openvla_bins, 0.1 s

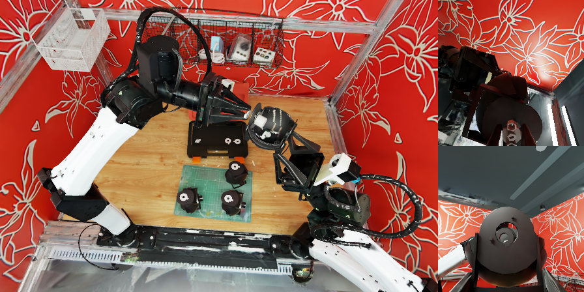R 137 0 480, -59 -69 -41, 52 -72 46, 59. L 49 -70 476, 95 30 -7, 19 -75 -63, 17. Camera 897, 2 -54 -84

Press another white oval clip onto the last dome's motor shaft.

128 128 128 128 128 128 127 129 128 128 128 128 128 32
